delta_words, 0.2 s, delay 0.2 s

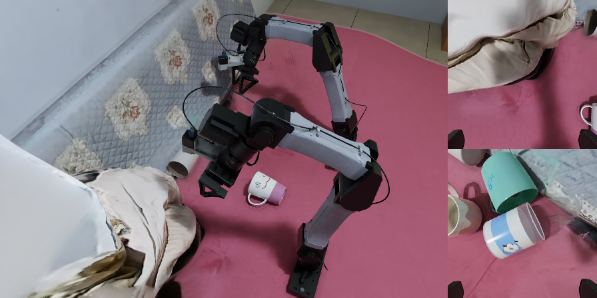R 57 856 1131, -38 87 -32, -25 24 94, 92. L -24 690 556, -43 89 17, 38 0 93, 92. Camera 1047, 0 73 69, 100 0 0

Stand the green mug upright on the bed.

R left 48 down 28 near 8 tipnear 3 ccw 15 tipleft 5
